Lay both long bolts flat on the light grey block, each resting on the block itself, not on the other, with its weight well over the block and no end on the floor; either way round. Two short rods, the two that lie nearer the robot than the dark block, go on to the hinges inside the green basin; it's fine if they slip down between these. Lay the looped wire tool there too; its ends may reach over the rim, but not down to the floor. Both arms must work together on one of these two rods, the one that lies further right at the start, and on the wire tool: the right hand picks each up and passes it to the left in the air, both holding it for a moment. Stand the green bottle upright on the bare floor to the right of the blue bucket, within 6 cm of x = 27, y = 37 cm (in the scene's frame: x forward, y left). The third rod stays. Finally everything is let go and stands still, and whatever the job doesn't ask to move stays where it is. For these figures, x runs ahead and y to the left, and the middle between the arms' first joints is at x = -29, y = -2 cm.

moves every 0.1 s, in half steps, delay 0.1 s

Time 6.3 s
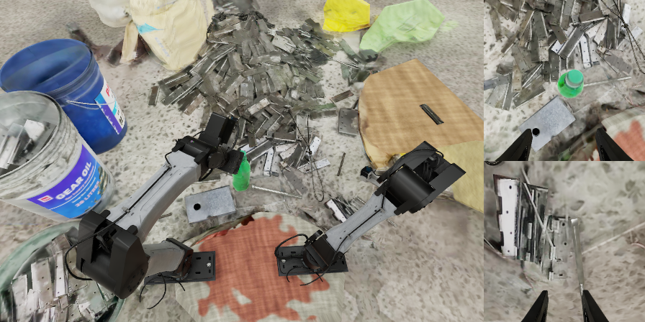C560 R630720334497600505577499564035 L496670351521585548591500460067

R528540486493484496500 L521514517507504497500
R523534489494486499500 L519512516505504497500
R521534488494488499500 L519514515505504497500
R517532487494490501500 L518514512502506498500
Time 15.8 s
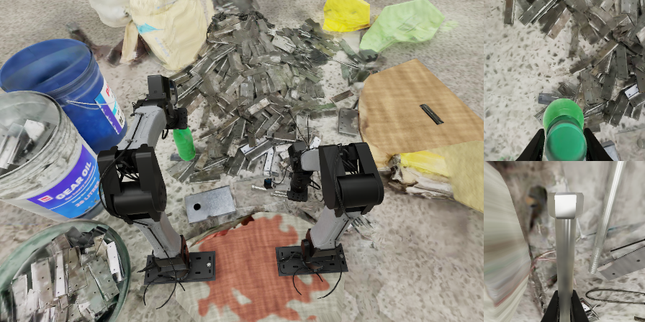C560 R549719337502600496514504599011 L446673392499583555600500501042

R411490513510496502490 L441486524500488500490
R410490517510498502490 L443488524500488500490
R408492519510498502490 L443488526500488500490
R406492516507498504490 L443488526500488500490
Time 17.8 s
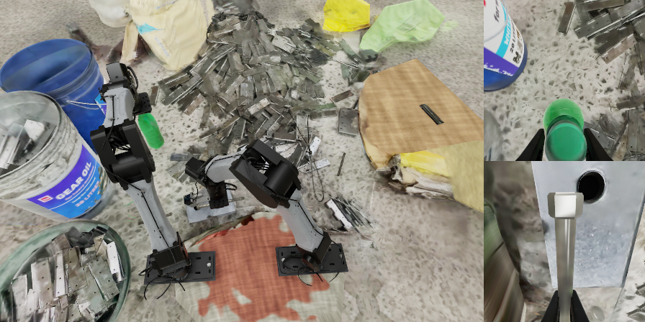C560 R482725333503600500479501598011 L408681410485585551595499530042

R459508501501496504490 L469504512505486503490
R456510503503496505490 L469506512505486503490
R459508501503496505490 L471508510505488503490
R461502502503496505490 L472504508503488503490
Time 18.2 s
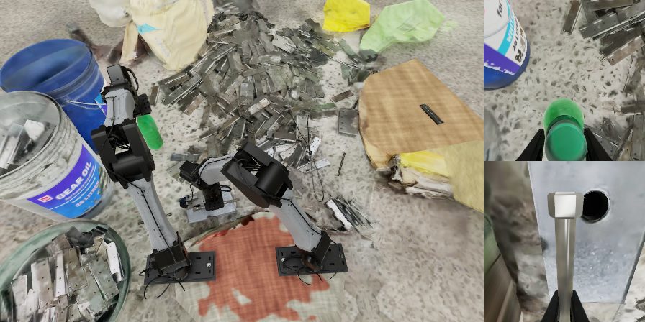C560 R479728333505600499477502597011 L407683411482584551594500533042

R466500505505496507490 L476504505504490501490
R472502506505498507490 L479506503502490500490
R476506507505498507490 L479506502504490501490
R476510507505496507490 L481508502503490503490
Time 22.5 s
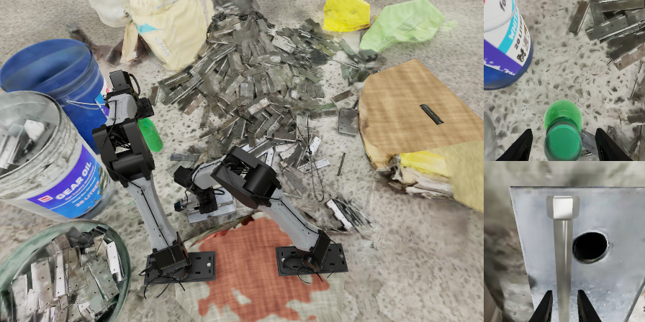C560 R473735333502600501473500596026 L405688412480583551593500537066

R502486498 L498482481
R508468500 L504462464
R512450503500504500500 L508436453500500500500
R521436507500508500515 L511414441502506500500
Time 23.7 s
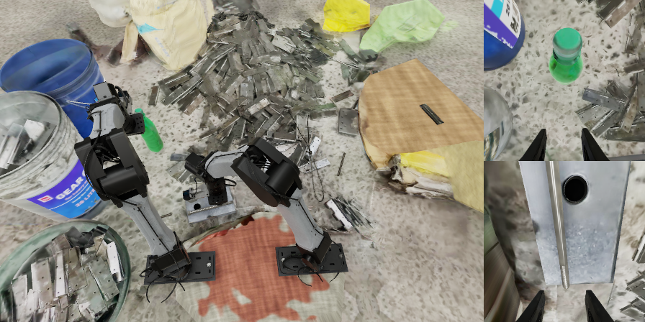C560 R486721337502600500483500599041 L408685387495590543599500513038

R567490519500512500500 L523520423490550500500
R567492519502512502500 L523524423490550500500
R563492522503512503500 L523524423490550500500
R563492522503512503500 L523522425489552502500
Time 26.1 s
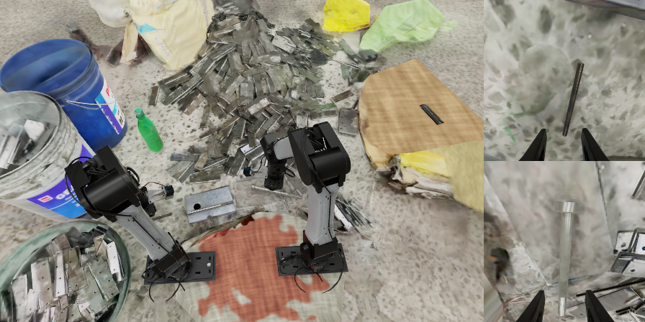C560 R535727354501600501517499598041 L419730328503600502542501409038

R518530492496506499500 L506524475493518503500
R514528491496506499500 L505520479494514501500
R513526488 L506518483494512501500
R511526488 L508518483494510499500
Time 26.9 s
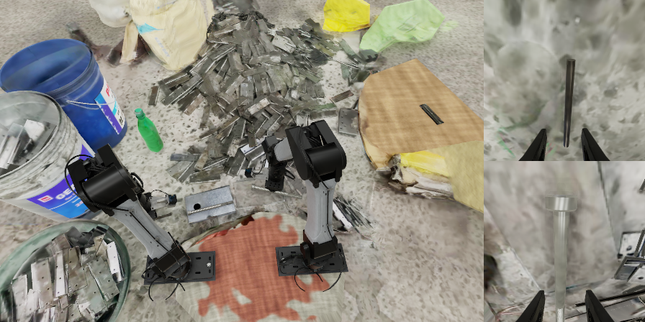C560 R536732355501600502519498598041 L418736326498600501531502405038

R512516484496506499500 L512504484493504496500
R512514484496506499500 L514504483493502494500
R512514482494506499500 L514504483493502494500
R512514482494506499500 L516502481491502494500
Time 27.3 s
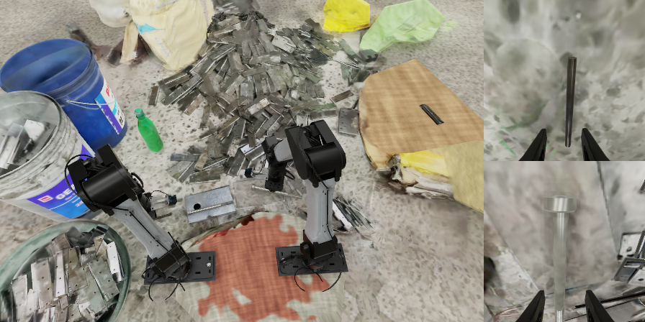C560 R536732355501600502519498598041 L417736326497600502531503405038

R512514482494506499500 L516502481492502492500
R512514482494506499500 L517502479492502492500
R512514482494506499500 L519502480492502492500
R512514482494506499500 L518502482492502492500
R510512484496504499500 L518502482492500492500
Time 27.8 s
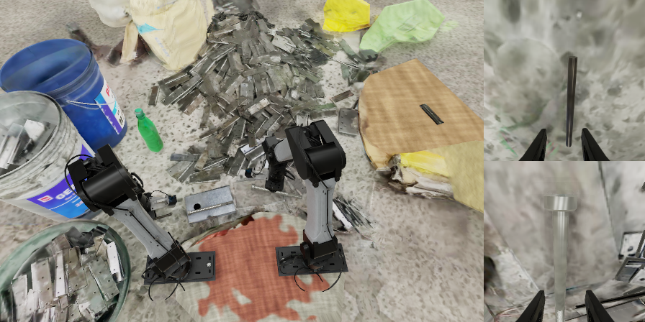C560 R537733354501600501520499598041 L417736326497600502530503405038

R505508489 L519502480492500492500
R501504496 L519502480492500492500
L517502479492500492500
L519502480492500492500
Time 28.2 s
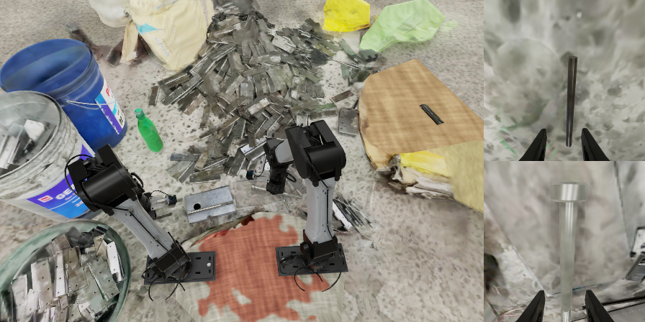C560 R537734353501600500520500598041 L417736326497600502530503405038

L519502480492500492500
L518502482492500492500
L519502480492500492500
L519502480492500492500
L519502480492500492500
L519502480492500492500
L517502479492500492500
L516502481492500492500
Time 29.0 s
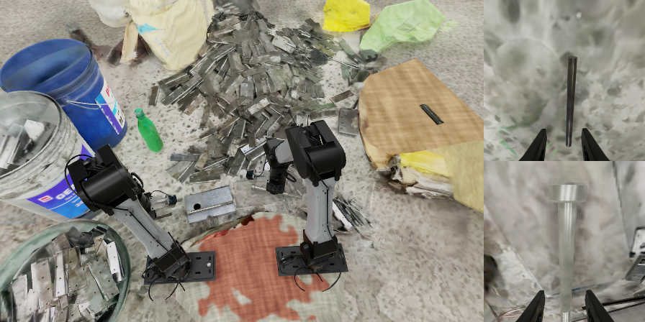C560 R537734353501600500521499598041 L418736326497600501530502405038

L516502483493502494500
L513502487495502495500
L511502488495500495500
L510502490495500495500
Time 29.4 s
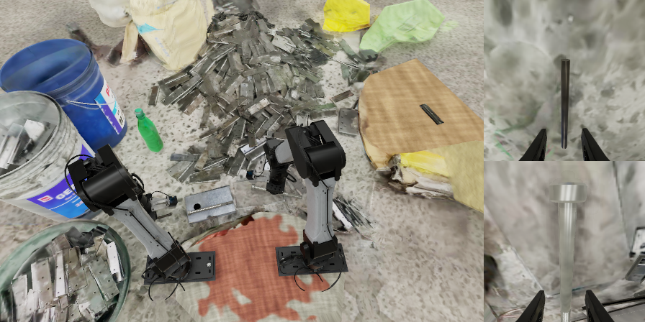C560 R537734353501600500521500598041 L418736325498600500530501405038

L510500492
L508500492
L508500492
L508500493
L508500493
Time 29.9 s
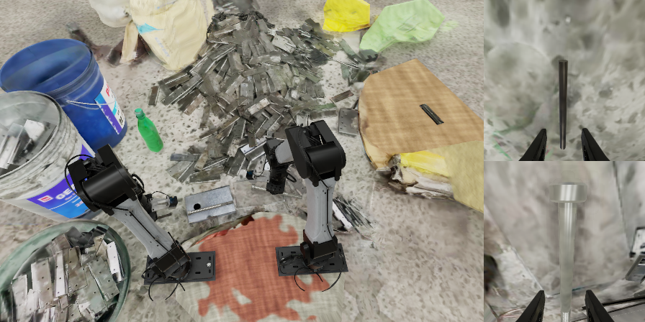C560 R537734353501600500521500598041 L419736325499600500530500405038

R500514500500502500500 L505516495
R498530500 L503532497
R498536500 L500538500
R497532503500504500500 L494534507
R496520509 L488522516505502503500
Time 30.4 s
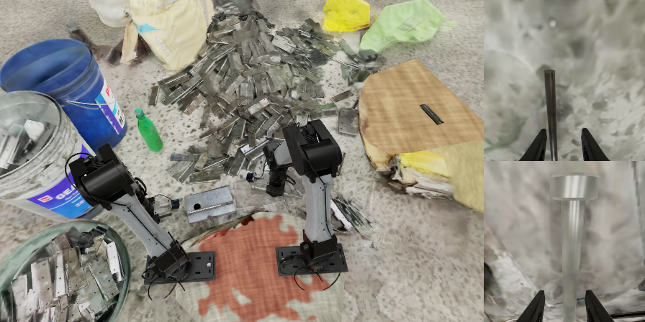C560 R538739351502600498522502598041 L420742322502600496530496405038

R495514513 L488516518505502503500
R493510513 L488512516
R493506513 L489514514
R493504513 L489514514
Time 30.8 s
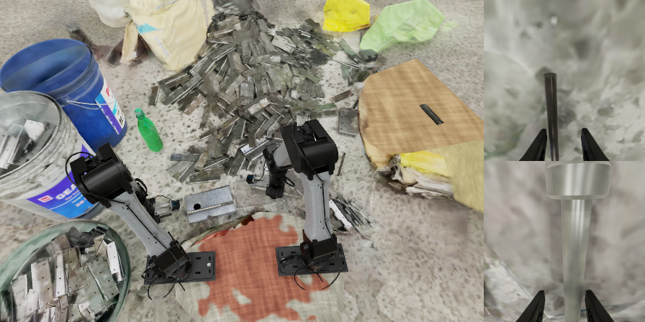C560 R538742351502600498523501597041 L420743323502600496530496405037

R495502511 L491516512
R495500511504500501460 L491516512503502503463
R495500511504500501460 L491516512503502503463
R494500507502500502482 L498514500500500502484
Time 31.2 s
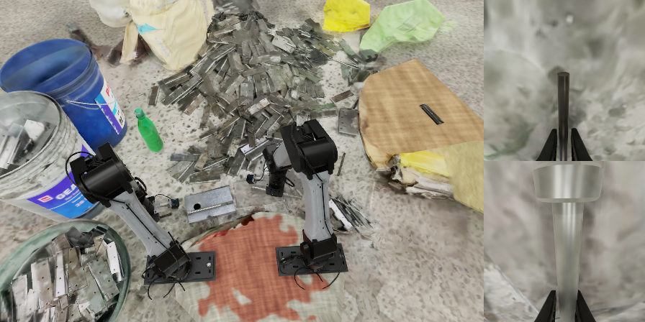C560 R538742352502600499523500597014 L419743326501600500530500404008

R497500505500500502487 L500514492496500501493
R495500505500500502487 L500514492496500501493
R495500505500500502487 L500512492496500501493
R495488505 L500498492
R495476505 L499484494
R491456504 L499458487496496501493
R487434503500498500490 L496434481496490501493
R478416505502494500490 L495412474498482500493
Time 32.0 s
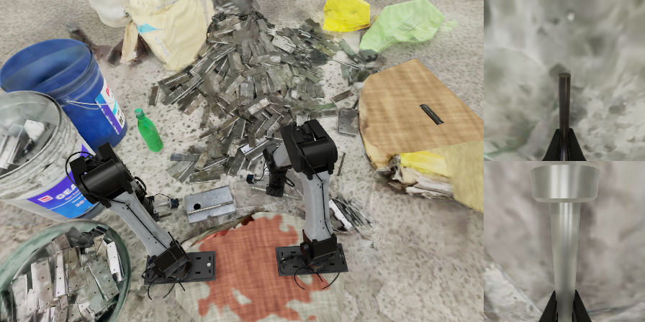C560 R538741351503600497523503597014 L419740325500600499530499405009

R472404514505494503490 L493408468498474500493
R462408514507490504490 L500414455495468495493
R457414509505488503490 L505418448493464492493
R450424503503488503490 L508418446493460492493
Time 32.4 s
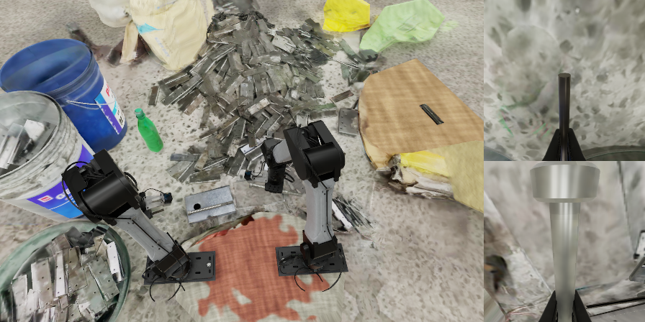C560 R534731351502600499520501598014 L415726322498600501542502409009

R444428502502488502490 L510418447494458490493
R438436505503488503490 L509416449496456491493
R436440504505488503490 L508414453496454491493
R430448503505488503490 L505408460497454493493
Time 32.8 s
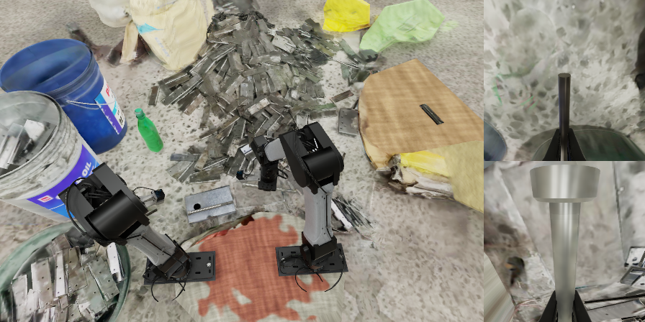C560 R526726350503600497512502599014 L415715315499600500560500420009

R428452502505488503490 L503406468499454494493
R423458506505488503490 L503406466499454494493
R421464505505490503490 L506408464500454492493
R422472501503490503490 L503416460500454492493
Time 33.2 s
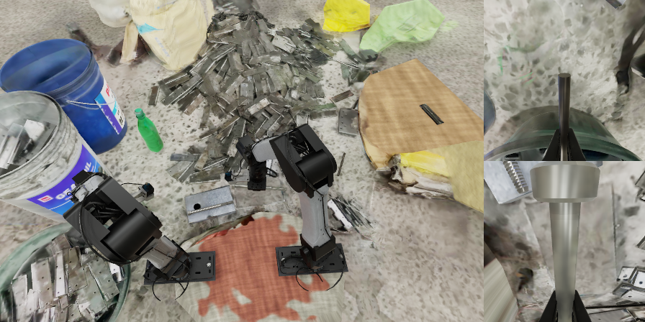C560 R515722349502600499505501600014 L413702310499600500576501435009

R425480496502490502490 L499422459502454492493
R428486492500490500490 L491434455502454492493
R428484492500490500490 L486442454503454495493
R423482495502488502490 L474454451503456497493
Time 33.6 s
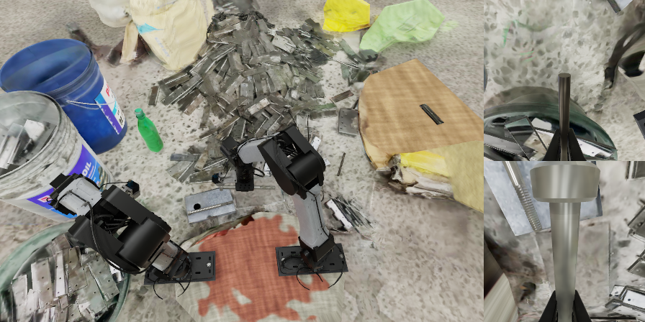C560 R505722348503600499498501600014 L410693303501600500589499455009

R423480497502488502490 L468460450505456497493
R423480495502488502490 L458470448504458499493
R423480495502488502490 L452480446504458499493
R424482491502488502490 L449490446505460497493
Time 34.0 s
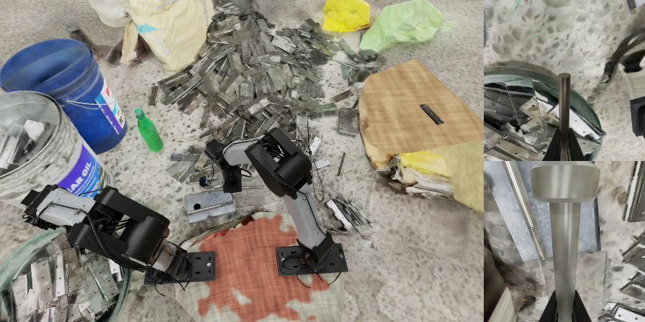C560 R493722347502600500491500600014 L403689293501600501597499477009

R426484492502488502490 L444492447504460499493
R426488492500488502490 L442490448506460501493
R428492492500488502490 L437488449505460503493
R432498493500488502490 L437492451505460503493
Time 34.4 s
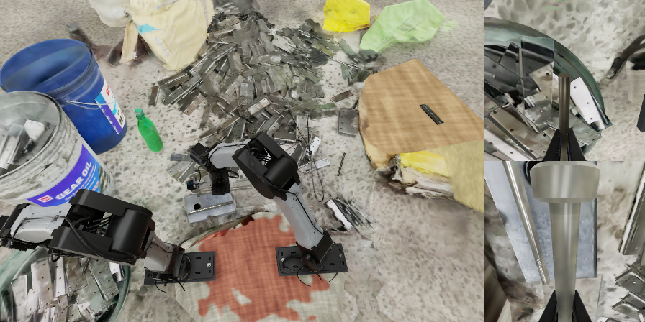C560 R483724346502600500484500599014 L395690283503600501600497498009

R438500492502488502490 L442496456505462505493
R454496494502492502490 L457496472505472505493
R462496496502492502490 L464494480505474505493
R465496500502494502490 L463492482505476505493
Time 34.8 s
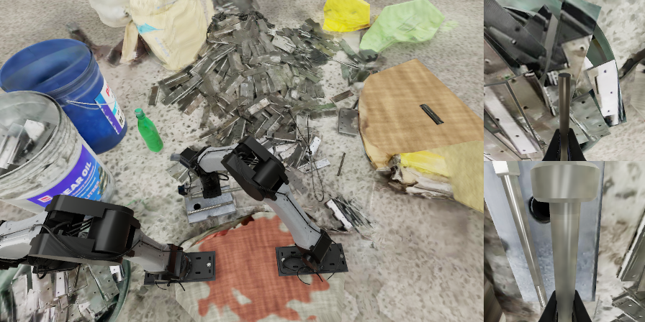C560 R476728344503600500480501598014 L389692276504600502599496514009

R463496502501494504490 L461494481505476507493
R465494502501492504490 L465494482505478507493
R469490499503494505490 L472494488505484505493
R473488502503494505490 L477496495505486505493
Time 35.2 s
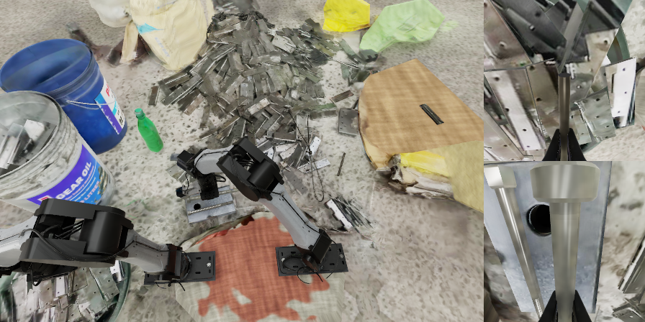C560 R474731344504600499478502598014 L385693273503600503597496524009

R475490503503494505490 L482500500503488507493
R476492505503494505490 L485504501503486507493
R476496507503492507490 L487508501503486505493
R474492508505492507490 L493510503503488503493
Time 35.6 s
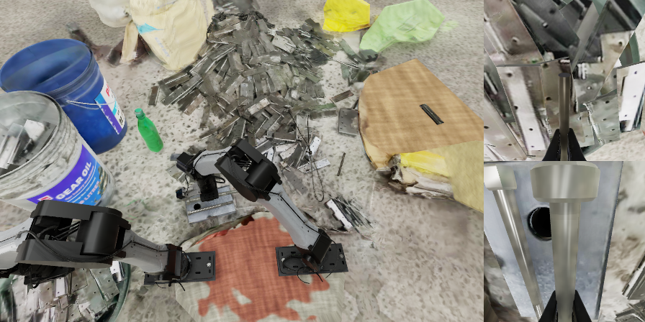C560 R475733343505600498478503597014 L383694272501600503596498529009

R474486508505492507490 L496506501504492501493
R474482508505494507490 L498502502504494501493
R474478508505494507490 L496498501503494503493
R474478508505494507490 L498498502503496503493
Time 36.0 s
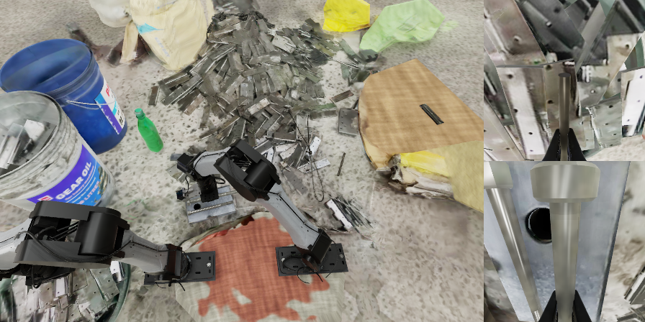C560 R474733343505600498477503597014 L383695272501600503595498531009

R474478508505494507490
R474478508505494507490
R474478508505494507490 L498496502
R478482505505494507490 L498496502
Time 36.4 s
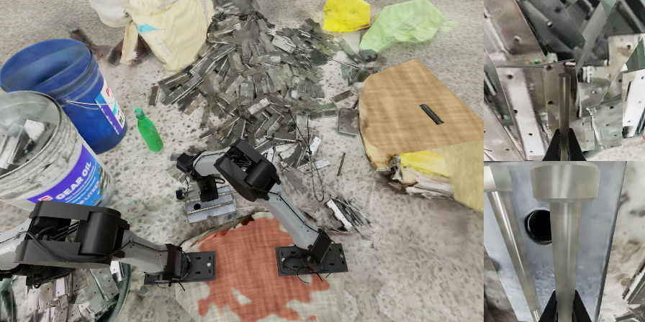C560 R473733344504600499476502597014 L383695272501600503595499531009

R487486503503496505490 L498496502
R494490501 L498496502
R495490503 L498496502
R495490503 L498496502
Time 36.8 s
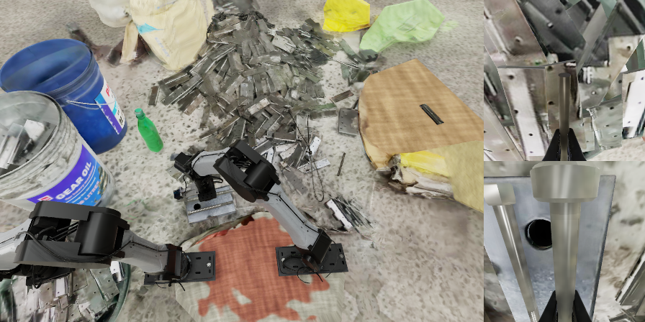C560 R472732344503600500475501597014 L383695272500600504595498531009

R497490503 L498496500
R495490503 L498496500
R495490503 L498496500
R495490503 L498496500
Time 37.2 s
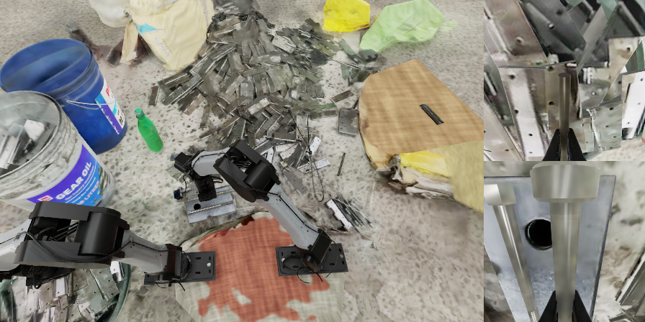C560 R472732344503600500474501597014 L383695272500600504595498532009

R497490503 L498496500
R495490503
R497490503 L498496500
R497490503
R495490503
R495490503
R497490503
R498490502
R495490503
R500498502 L498504500
R502508502 L498512500
R502512502 L500518500
R506516501 L502522500
R509518498 L506524501
R513520497 L504522501
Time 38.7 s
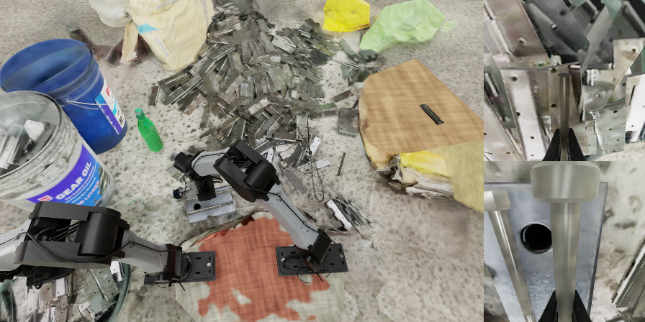C560 R471733344501600502474499597014 L382696272499600504595500532009

R513520497 L504518501501500496518
R513520495 L506516501501500496518
R513518495497502497517 L506514501501500496514
R513516497497502497517 L504514499
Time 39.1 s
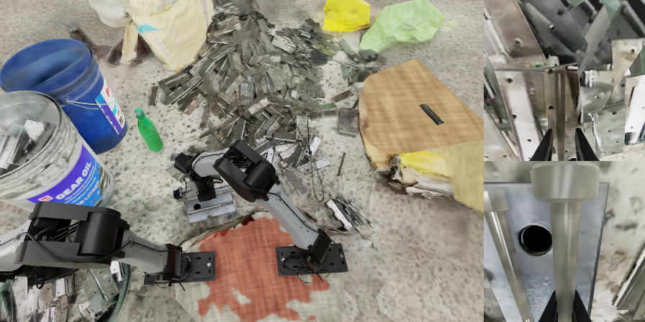C560 R471734344500600502474498597015 L383697273499600505595499532025

R513514495497502497514 L502514498
R513512495 L500514498
R513498495 L500502498
R513484495 L500490498
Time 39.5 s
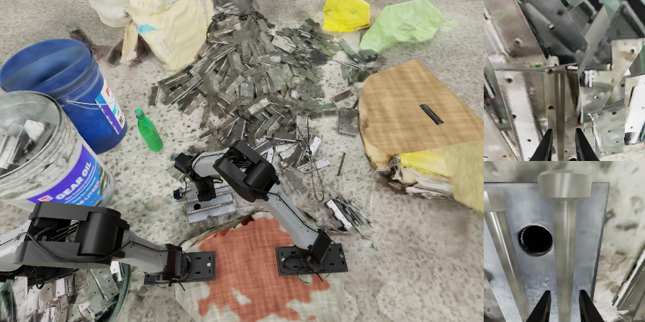C560 R471734344501600502474499597029 L383697273499600505595499532025

R527464498497508497500 L507476506499500496500
R538442502497514497500 L513462513
R554432508498524500507 L525456524500502492527
R567434513498532500507 L540460533500504490527
R581452512497538497500 L550470544501506484515
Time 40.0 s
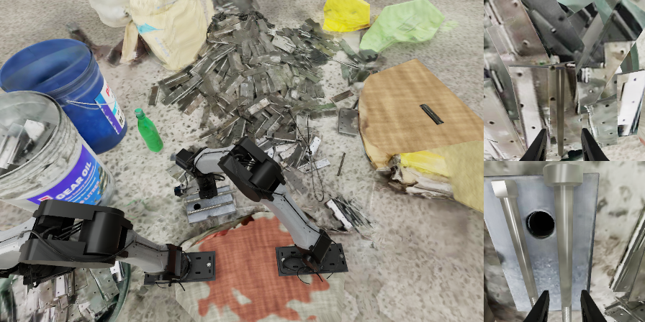C560 R475725346500600502480498598036 L384691274499600505595499532051

R588468509495540495500 L557476547502504482500
R594480509495542495500 L561480550502504480500
R596484511497544497500 L562482553504504482500
R595488515498544500500 L564484555504504480500
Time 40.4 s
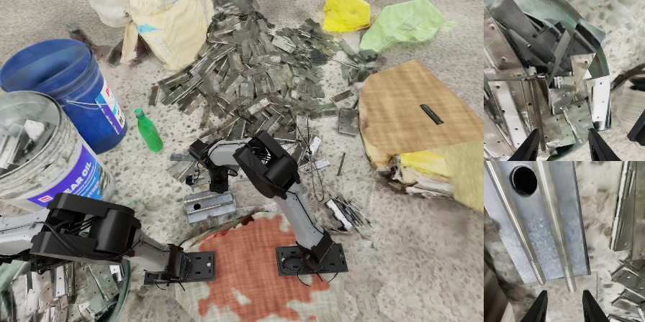C560 R488721348502600500499500600036 L390687282505600506596494529052

R590490520500544500500 L568488554502502480500
R585492523502544502500 L572492553503502478500
R585494521502544502500 L575494551501502476500
R587496521502544502500 L575492549501502476500
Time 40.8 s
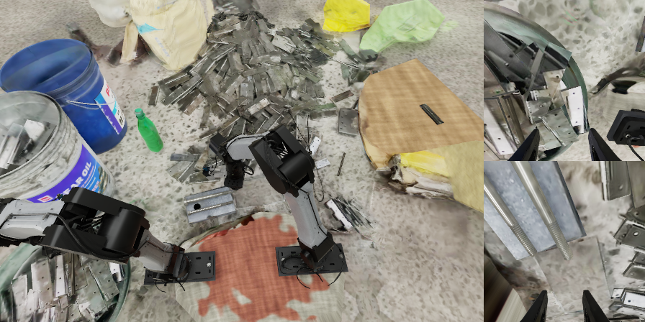C560 R502720352503600499520500598036 L397684291510599508596488526052

R585496521502544502500 L573492549501502476500
R585496521503544503500 L575492549501502476500
R584496519503542503500 L576492547501502476500
R584496519502542502500 L576492547499502475500
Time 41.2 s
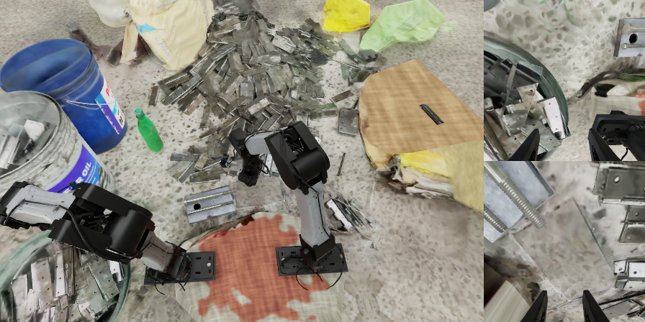C560 R516720356503600499540500591036 L405682299517598509596481522052

R584496521502542502500 L576492545499500475500
R586496519502542500500 L576492544499500477500
R587498513502542500500 L576492544499500477500
R585496513502542500500 L577494542499502477500
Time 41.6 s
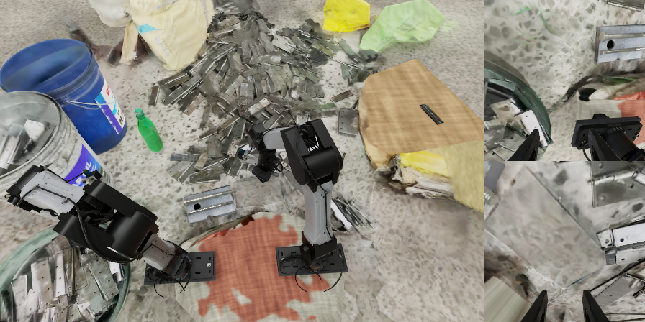C560 R530720360502600499558500581036 L414680308524597510595475519052

R587498515502542500500 L577494540497502475500
R587498515502542500500 L577496540497502477500
R587498515502542500500 L577494540497500477500
R587498515502542500500 L575494539497500477500
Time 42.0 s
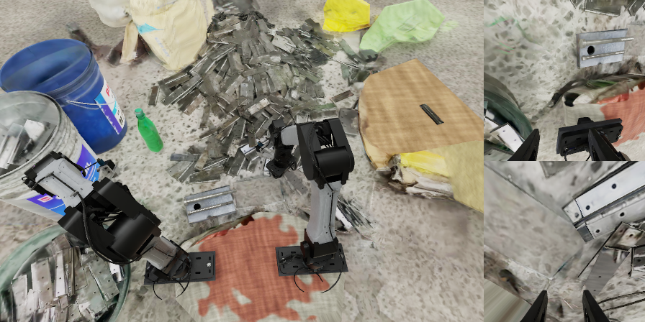C560 R544720364502600498574499567036 L423678316531595510593468516052

R585498515502542500500 L576494537495500476500
R584498519502542500500 L574494537495500476500
R584498521500542500500 L573494539495500476500
R584502519498542502500 L571494538495500478500
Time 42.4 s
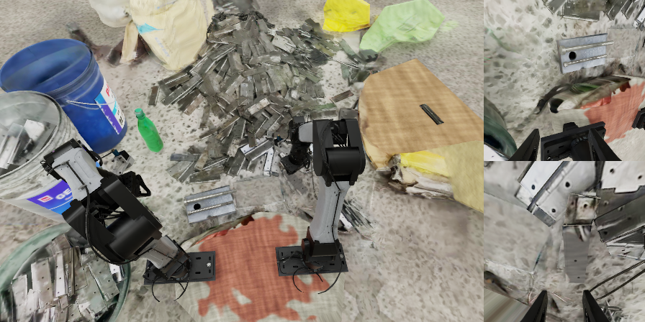C560 R558718368502600501586498550036 L432677323538592510591461513052

R584510510494542501500 L569492540495502478500
R584516500491542502500 L566492543495502478500
R582518498491542502500 L564492545495502478500
R582516500491542502500 L564494545495500478500
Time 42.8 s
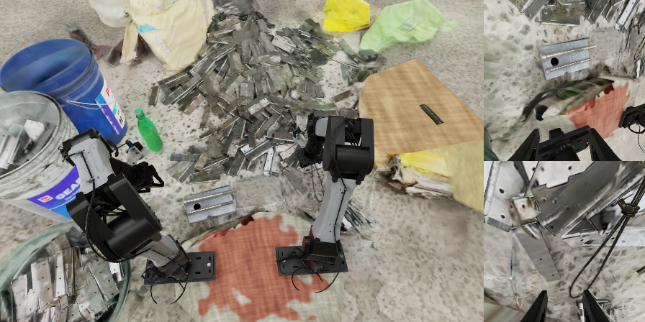C560 R572718373502600502595497531036 L442675330545589510588454510052

R582514502491542502500 L564496545495500478500
R580514501491542504500 L561496546494502480500
R580516499491544504500 L561496550496502481500
R579518497491544504500 L560496552498502481500
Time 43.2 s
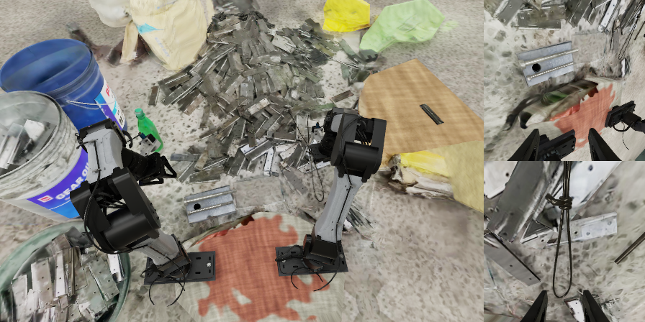C560 R586718377503600503599497512036 L451674337552585507585447508052

R577522496491544504500 L560496552498502483500
R573528496491544504500 L560496552498502483500
R572532498490544506500 L560496554496502483500
R566542496490544506500 L560498552496502481500
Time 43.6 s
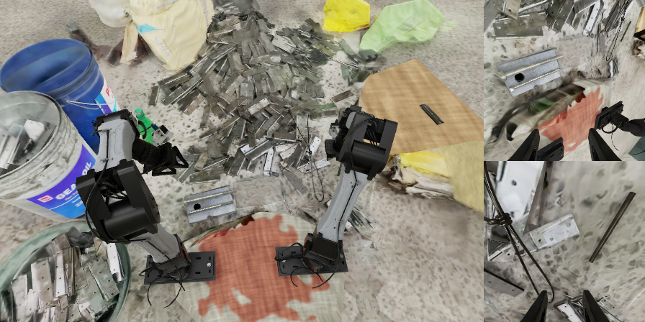C560 R600719381503600502600497491036 L460672344558581507581442506052

R559546493490542506500 L557500549496502483500
R536542485490532506500 L543502536497502487500
R524542485490530506500 L538502533497502487500
R519542488493526505500 L533502528496502489500
